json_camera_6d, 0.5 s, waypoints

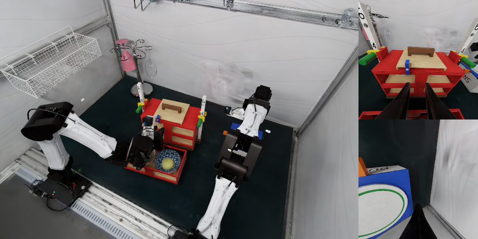R 321 5 914, 17 19 97, 35 -93 12, 0. L -86 42 841, 37 -58 73, 93 20 -30, 30. Camera 817, 0 -68 -73
{"right": {"position": [0.321, 0.005, 0.914], "rotation": [-0.922, -0.312, 0.229, 0.345, -0.930, 0.123], "gripper": 0.000}, "left": {"position": [-0.086, 0.042, 0.841], "rotation": [-0.030, -0.786, -0.617, 0.930, 0.204, -0.305], "gripper": 0.030}}

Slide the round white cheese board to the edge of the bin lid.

{"right": {"position": [0.331, 0.011, 0.915], "rotation": [-0.919, -0.282, 0.275, 0.327, -0.935, 0.137], "gripper": 0.000}, "left": {"position": [-0.107, 0.031, 0.835], "rotation": [-0.024, -0.709, -0.705, 0.947, 0.211, -0.243], "gripper": 0.030}}
